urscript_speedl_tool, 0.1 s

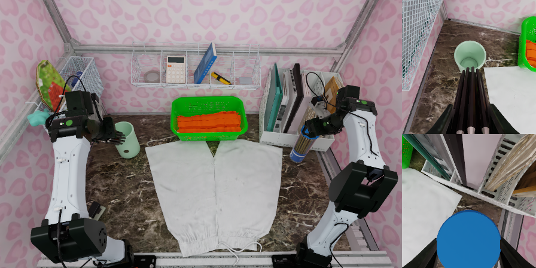R 441 659 563, -11 89 44, 98 2 21, 70. L -336 570 495, -11 76 64, 98 -3 21, 43. Camera 876, -1 77 64, 100 1 0

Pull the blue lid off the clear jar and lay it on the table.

speedl(in_tool([0.000, 0.000, 0.000, 0.00, 0.00, 0.00]), a=5) # right
rq_move(174) # right
speedl(in_tool([-0.262, 0.024, 0.011, -0.09, 0.43, 0.10]), a=5) # left
rq_move(255) # left
